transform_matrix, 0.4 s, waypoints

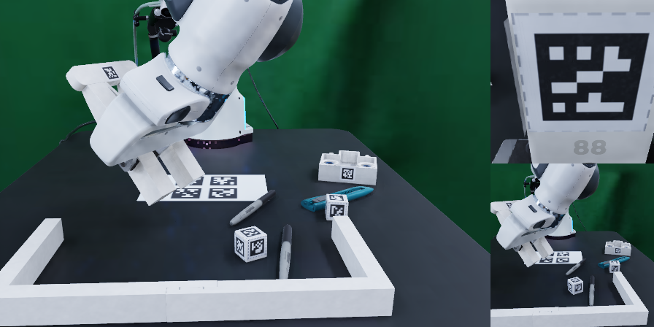R 466 -106 105, -35 -53 -77, -83 55 0, 30. Camera 1059 -27 279, -95 9 -30, 10 100 1
matrix: -0.428 -0.832 -0.353 0.466 -0.638 0.555 -0.534 -0.106 0.640 -0.003 -0.768 0.105; gripper: 0.030

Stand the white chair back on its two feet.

matrix: -0.103 -0.985 -0.140 0.465 -0.415 0.171 -0.893 -0.109 0.904 -0.034 -0.427 0.107; gripper: 0.023
